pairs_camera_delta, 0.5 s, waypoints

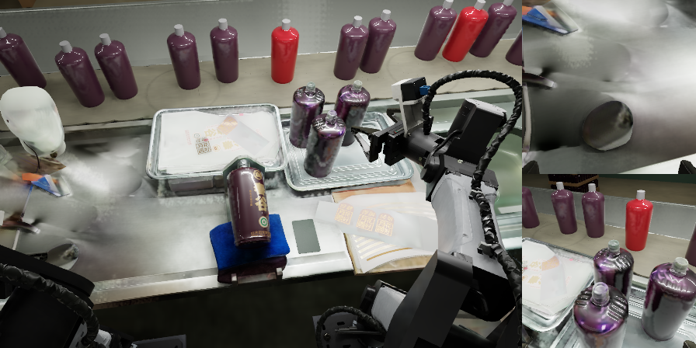R 222 -101 654, -52 -50 69, 84 -42 33, 92. L -445 150 612, 6 -16 99, 100 7 -5, 87. Camera 711, 1 -60 -80

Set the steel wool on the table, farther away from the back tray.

done
